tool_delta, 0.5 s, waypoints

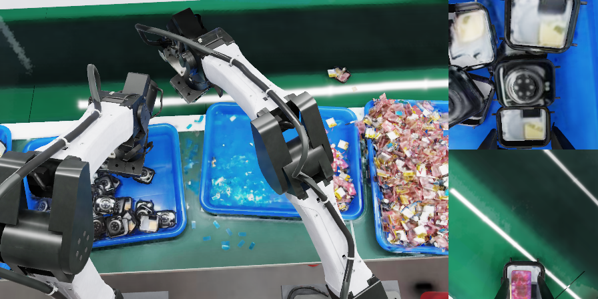R -92 810 487, -25 94 24, 71 1 71, 21. L -221 804 303, -27 96 1, 8 1 100, 43. Camera 828, -2 92 38, 100 2 0

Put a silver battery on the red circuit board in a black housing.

R524509443497511501499 L511509453485497503490
